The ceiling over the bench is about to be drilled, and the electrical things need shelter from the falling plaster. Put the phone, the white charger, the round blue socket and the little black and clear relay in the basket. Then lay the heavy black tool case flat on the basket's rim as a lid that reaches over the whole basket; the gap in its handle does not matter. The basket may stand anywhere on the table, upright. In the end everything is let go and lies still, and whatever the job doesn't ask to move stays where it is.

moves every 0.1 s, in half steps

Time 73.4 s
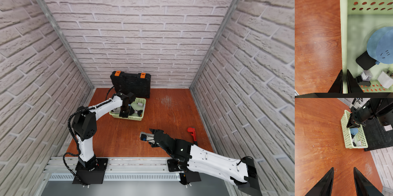C552 R504661306445558561526442577043 L455684348487599503513499599009

L495504490
L497504492
L498504493
L498504493
L500504494
L500504494
L500504494
L500504494
L500502494
L500502494
L500502494
L501502496
L501502496
L501502496
L501502496
L501502496
L498502485
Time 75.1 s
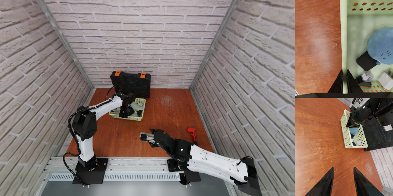C552 R504661306445558561526442577043 L454684347486599502513500599010

L494502473
L497500476
L501496474
L507496477
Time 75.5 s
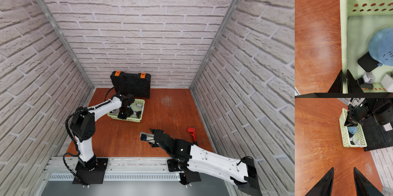C552 R504661306445558561526442577043 L452685344484599500514502599010

L509496475
L511496475503498494491
L516496482504498493491
L518496484502498491491
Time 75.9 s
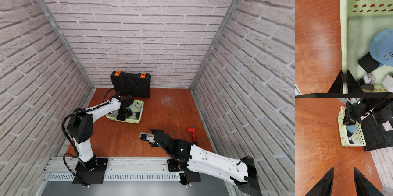C552 R504661306445558561526442577043 L450685341482598500513503599010

L518496484502498491491
L519498482502498491491
L520496483502498491491
L522498490504498490491
